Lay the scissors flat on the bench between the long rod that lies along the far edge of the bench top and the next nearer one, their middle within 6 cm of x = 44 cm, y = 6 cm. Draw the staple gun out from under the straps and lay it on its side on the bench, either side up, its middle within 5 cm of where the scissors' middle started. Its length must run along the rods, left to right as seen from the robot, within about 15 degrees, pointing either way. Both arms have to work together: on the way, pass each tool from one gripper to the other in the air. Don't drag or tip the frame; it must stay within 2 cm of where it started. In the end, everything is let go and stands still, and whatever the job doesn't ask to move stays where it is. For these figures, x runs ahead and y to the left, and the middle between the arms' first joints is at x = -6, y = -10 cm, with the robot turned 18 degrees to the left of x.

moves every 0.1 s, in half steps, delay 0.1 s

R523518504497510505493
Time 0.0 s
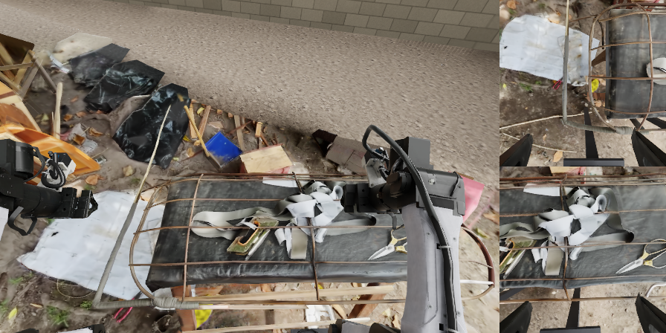C548 R572637336501587549600499500092 L391639333498589546600500504092

R548538506493522507493
R552546510491524509500
R555550513492528511492
R557548513494530513492
R553544512494528513500
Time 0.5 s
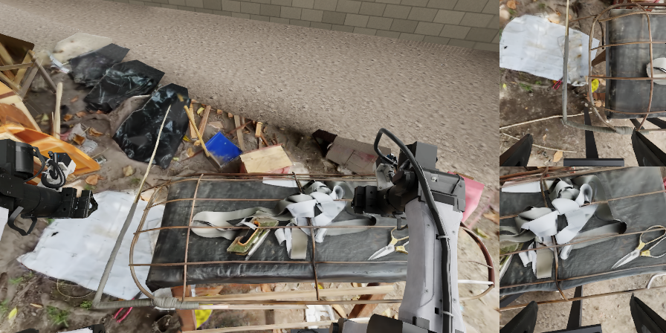C548 R583645337505590543599502484078 L391639333498589546600500504092

R555546511494528515493
R557550515494530515493
R553546514494528515500
R553550512492530515492
R557550513494532515492
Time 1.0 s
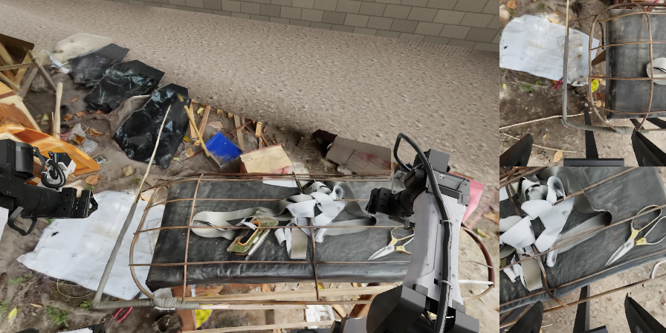C548 R593654339506593536594507467069 L391639333498589546600500504092

R555546511494530513500
R556550511494530513493
R561550512494532513493
R556546511494530511500
R559546513494532511492
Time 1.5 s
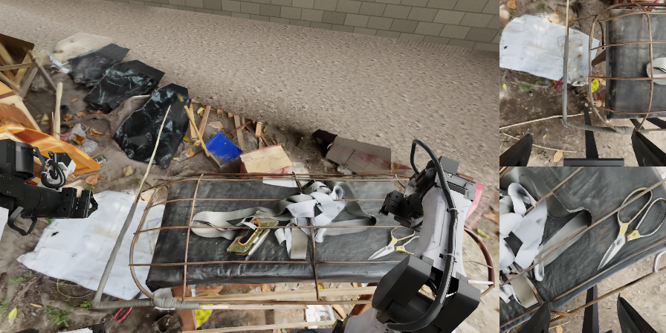C548 R605664340505596529585511448057 L391639333498589546600500504092

R564542518496534511492
R564532518499532508500
R570530521499532506493
R572528521499534504493
R570526521499532504500
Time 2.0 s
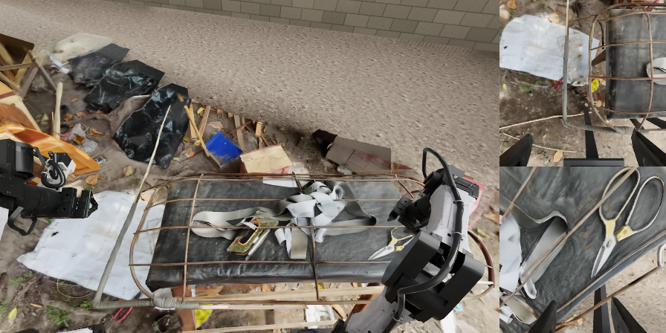C548 R616676341501598520572514432045 L391639333498589546600500504092

R572532519497534505492
R576534520497534505492
R568530517497532505500
R569534513495532505500
R569534511493534505500
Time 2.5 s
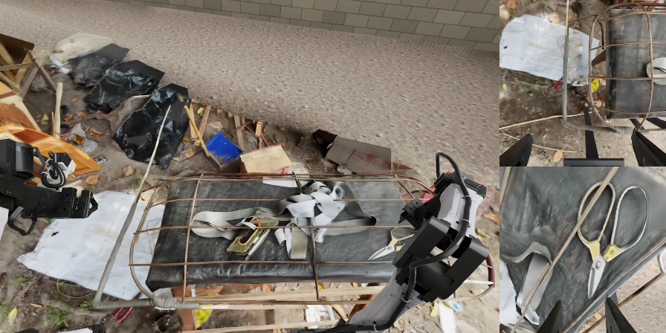C548 R628685344498599516556514418036 L391639333498589546600500504092

R558526509494528503500
R554526506494526503500
R550520506496524503500
R550518508496522501500
R539514504498518500500
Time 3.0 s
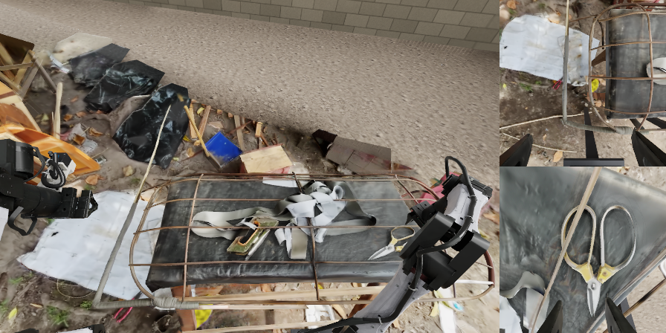C548 R637692346495599512542513410036 L391639333498589546600500504092

R533510503498514498500
R531508503498512498500
R531508503498512498500
R531510501496512501500
R529510501496512501500
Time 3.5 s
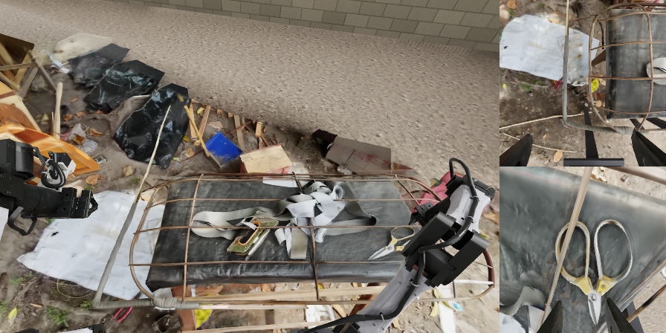C548 R641695347494599511535512407036 L391639333498589546600500504092

R531510503498512498500
R529510501498512498500
R524506500498508498500
R520502499499506496500
R516500497499504496500
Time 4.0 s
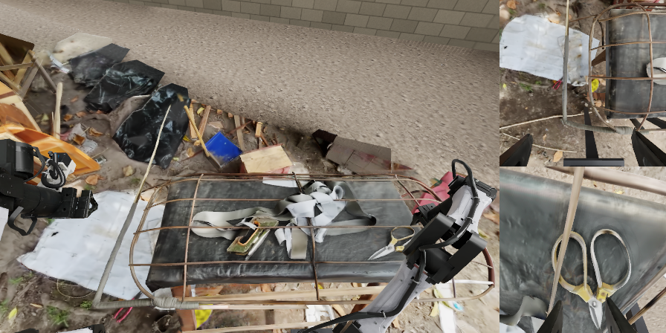C548 R644697348492599509530511405036 L391639333498589546600500504092

R514498496
R514498496
R514498498
R512500498
R508500499
hold
